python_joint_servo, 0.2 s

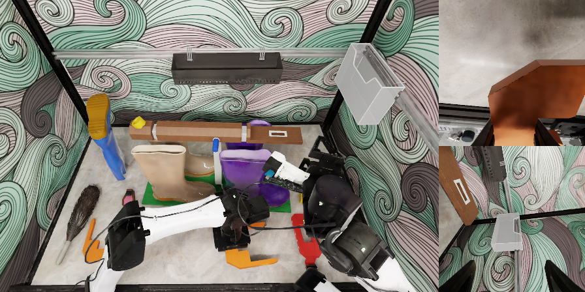R joints 39 41 62 -26 50 -79, 240 -272 423, 98 -19 -5, 2 -16 99, 78. L joints -70 121 105 -75 5 -77, 131 -81 89, -9 -1 -100, 14 -99 0, 40. Camera -127 -56 888, 64 1 -77, 0 -100 -1
right.servo_j([0.677, 0.719, 1.087, -0.445, 0.869, -1.371])
right.gripper.move(0.078)
left.servo_j([-1.227, 2.120, 1.835, -1.311, 0.086, -1.343])
left.gripper.move(0.040)

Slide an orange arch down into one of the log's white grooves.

right.servo_j([0.884, 0.699, 1.033, -0.618, 1.006, -1.224])
right.gripper.move(0.074)
left.servo_j([-1.177, 2.052, 1.749, -1.354, 0.165, -1.397])
left.gripper.move(0.000)
